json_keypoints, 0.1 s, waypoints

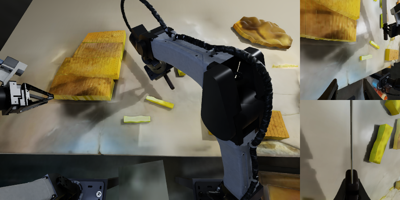R 438 -59 67, 35 -28 -89, 36 -84 41, 16. L 260 311 177, 38 -56 -74, 1 -79 61, 42. Camera 64 -7 557, 45 1 -89, 0 -100 -1
{"right": {"points": [396.7, -25.0, 174.4, 432.0, -44.0, 59.9, 444.9, -74.3, 74.5]}, "left": {"points": [214.9, 378.4, 265.0, 260.4, 286.4, 195.5, 259.9, 335.2, 157.9]}}

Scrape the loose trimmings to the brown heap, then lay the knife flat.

{"right": {"points": [398.4, -23.1, 154.3, 433.9, -53.8, 43.4, 441.0, -70.4, 52.1]}, "left": {"points": [213.0, 378.4, 264.1, 259.4, 286.2, 195.5, 259.0, 335.2, 157.4]}}
